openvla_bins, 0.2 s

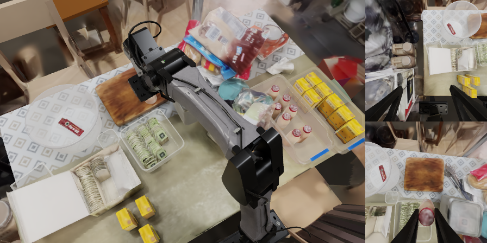R -102 -103 741, -30 -2 96, 81 -53 24, 31. L -402 218 475, -23 2 97, 87 -44 22, 92. Camera 828, 0 -44 -90

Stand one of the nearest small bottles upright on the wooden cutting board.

107 129 137 127 127 127 57 128 128 128 128 128 128 255
